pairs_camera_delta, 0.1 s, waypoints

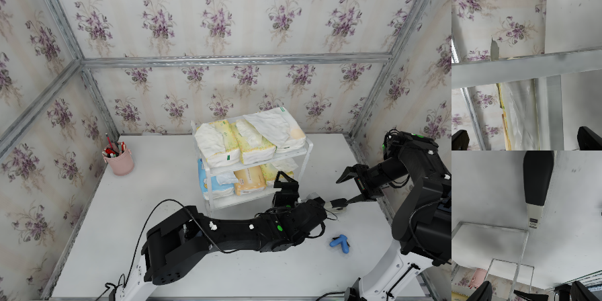R 383 131 766, -49 52 70, 17 84 -51, 67. L 170 112 752, 1 -57 82, -1 82 57, 93. Camera 807, -1 -69 -73

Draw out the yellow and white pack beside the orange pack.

R: position x=-22 y=-21 z=-19 rotation rx=+9.3 ry=-3.2 rz=+1.9 grip=+4 | L: position x=+0 y=-17 z=+26 rotation rx=+0.1 ry=+0.7 rz=-0.1 grip=+1
